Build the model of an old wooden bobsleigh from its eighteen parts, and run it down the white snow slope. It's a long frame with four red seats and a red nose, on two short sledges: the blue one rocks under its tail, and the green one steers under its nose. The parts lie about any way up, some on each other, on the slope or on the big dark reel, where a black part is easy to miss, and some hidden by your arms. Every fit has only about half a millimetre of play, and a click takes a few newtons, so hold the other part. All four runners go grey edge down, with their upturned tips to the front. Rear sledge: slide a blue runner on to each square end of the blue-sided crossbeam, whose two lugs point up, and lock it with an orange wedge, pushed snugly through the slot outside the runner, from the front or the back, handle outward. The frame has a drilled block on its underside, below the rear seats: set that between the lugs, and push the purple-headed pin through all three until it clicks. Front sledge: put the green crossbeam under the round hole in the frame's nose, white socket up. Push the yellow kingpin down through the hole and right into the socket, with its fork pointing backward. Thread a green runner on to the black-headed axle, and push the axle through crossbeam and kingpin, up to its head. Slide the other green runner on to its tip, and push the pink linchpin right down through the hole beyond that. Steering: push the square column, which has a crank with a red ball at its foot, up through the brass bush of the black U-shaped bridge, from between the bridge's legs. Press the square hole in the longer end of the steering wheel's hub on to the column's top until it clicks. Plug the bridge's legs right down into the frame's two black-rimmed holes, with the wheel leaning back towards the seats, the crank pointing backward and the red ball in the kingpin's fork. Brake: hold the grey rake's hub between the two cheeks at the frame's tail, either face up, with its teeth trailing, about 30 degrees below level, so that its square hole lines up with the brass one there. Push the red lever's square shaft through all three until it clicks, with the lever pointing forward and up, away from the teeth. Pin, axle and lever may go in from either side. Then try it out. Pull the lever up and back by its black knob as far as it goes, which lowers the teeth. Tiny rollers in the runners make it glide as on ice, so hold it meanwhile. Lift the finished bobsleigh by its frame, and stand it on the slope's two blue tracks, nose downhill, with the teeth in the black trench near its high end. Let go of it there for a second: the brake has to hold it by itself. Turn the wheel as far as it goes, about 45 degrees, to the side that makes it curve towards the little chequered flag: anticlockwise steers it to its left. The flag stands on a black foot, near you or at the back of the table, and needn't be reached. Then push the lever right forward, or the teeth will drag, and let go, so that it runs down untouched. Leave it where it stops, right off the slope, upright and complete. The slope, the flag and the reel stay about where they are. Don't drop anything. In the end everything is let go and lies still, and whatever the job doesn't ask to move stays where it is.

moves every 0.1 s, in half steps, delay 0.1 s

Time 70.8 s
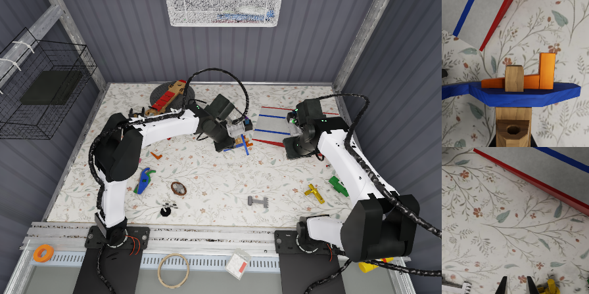C556 R557674361494594534598499519017 L509688379547586517521507403022

R481470527518492505500 L454592464477494527490
R483472527516494505500 L456584464479494525490
R487478523514496505500 L456578464479494525490
R491488516508498506500 L456576464479494525490
